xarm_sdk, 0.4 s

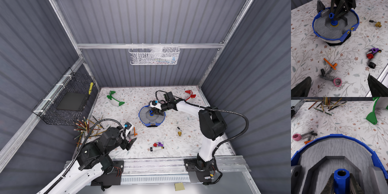R 353 1 103, -2 86 -51, 100 2 -2, 23. L 154 153 177, 56 -54 -63, -69 -72 0, 90. Camera -59 56 792, 64 -1 -77, -2 -100 -1
right.set_servo_cartesian([352.6, 0.6, 103.3, -178.0, -59.2, 89.2])
right.set_gripper_position(216)
left.set_servo_cartesian([153.8, 152.8, 177.3, 179.9, -50.8, -43.9])
left.set_gripper_position(848)

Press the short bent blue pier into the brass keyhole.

right.set_servo_cartesian([349.5, -4.1, 86.9, -175.1, -57.1, 86.4])
right.set_gripper_position(87)
left.set_servo_cartesian([153.8, 152.8, 177.4, 180.0, -50.7, -43.9])
